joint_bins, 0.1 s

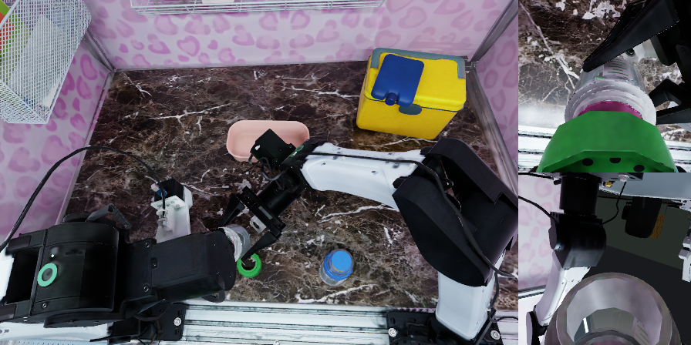R joints 47 116 74 -34 -80 95, 138 89 150, -69 70 -17, -68 -72 -14, 66. L joints -79 64 70 -80 -19 -90, 95 113 229, 37 -19 -91, 19 -94 27, 68. Camera -4 -8 699, 46 9 -88, 4 -100 -8

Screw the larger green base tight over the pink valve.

128 128 128 128 128 128 67 127 128 128 128 127 127 75
